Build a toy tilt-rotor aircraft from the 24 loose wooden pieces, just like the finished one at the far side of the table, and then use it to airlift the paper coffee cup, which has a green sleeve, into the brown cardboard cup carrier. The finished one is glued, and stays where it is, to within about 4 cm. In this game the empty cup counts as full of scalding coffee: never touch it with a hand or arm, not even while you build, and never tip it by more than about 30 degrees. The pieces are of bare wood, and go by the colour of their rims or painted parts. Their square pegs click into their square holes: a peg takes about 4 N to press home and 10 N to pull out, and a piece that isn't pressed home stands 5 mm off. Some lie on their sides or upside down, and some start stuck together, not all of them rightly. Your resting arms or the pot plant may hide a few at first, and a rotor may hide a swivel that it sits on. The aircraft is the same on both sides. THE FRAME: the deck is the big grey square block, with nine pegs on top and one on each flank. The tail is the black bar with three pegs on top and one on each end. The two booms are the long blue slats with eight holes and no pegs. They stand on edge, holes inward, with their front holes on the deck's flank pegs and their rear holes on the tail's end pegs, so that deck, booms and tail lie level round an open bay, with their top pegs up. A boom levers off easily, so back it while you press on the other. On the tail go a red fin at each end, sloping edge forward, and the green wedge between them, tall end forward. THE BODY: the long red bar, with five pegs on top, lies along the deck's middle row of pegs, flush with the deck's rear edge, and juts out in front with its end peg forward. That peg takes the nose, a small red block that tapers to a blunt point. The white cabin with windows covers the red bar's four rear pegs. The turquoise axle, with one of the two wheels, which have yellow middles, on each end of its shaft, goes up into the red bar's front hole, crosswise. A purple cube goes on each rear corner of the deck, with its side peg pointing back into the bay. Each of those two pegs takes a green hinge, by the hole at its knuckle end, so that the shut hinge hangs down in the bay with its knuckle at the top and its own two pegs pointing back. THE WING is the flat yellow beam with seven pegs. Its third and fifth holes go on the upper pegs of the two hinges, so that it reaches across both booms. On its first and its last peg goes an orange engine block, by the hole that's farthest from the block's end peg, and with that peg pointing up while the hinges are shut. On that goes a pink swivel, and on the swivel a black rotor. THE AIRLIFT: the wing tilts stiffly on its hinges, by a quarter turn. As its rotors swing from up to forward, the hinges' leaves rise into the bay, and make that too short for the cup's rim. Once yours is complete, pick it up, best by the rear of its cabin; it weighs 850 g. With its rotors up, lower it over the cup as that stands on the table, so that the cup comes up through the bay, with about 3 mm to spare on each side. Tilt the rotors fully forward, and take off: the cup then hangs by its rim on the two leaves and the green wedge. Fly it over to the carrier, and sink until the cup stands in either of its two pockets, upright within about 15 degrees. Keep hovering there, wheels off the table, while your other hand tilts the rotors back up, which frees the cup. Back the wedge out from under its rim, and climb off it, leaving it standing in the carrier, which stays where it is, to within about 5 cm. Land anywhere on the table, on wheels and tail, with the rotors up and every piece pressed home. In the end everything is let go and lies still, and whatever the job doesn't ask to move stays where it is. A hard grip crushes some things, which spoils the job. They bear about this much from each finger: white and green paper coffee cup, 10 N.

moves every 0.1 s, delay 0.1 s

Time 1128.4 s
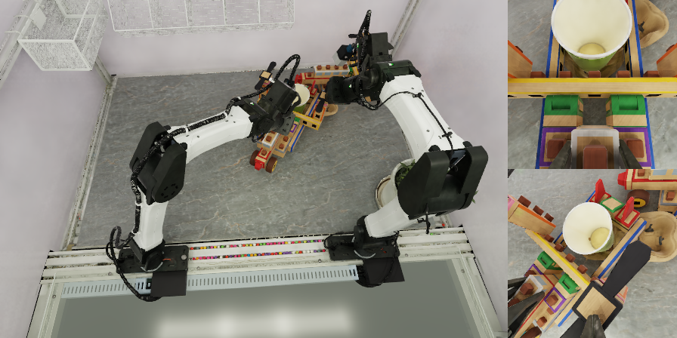C562 R552655391464579550593529522000 L520676388531574560589500454032

R499484507505501502500 L500503499
R499484507505501502500 L500503499
R499484507506500502500 L500503499
R498486508506500502500 L500504499
R498488507506500502500 L499505498
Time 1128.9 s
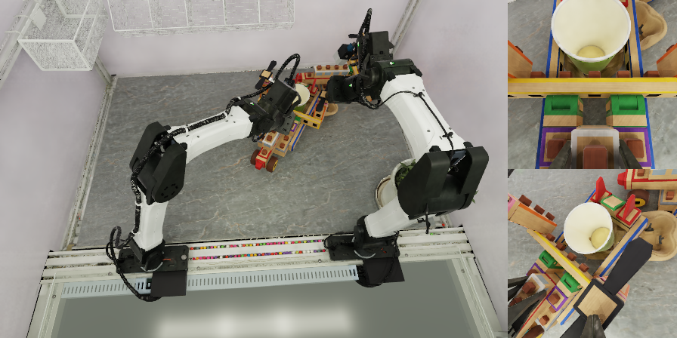C562 R552654391463578550593529522000 L521675389532573561589499454032

R498489507505500501500 L499506497
R498490506505500501500 L498506497
R499492504504499501500 L498506497
R499496502 L498506497
R499498500 L498506497
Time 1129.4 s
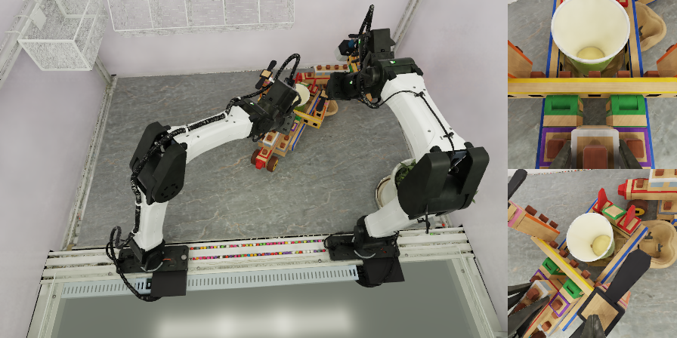C562 R551652393463576553593530523000 L521675389532573561589500454032

L499504498
L499503498
hold
hold
hold
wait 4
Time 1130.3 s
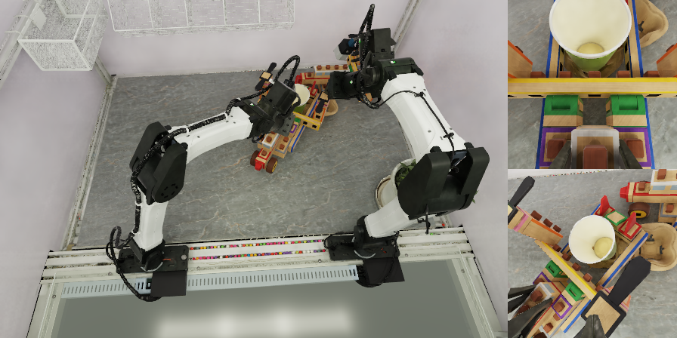C562 R551652393462575554592530523000 L521676388532574560589500454032

hold
R501502499
R501502499
R504495495
R507489491
R520488485498504497500
R531488482497506494500
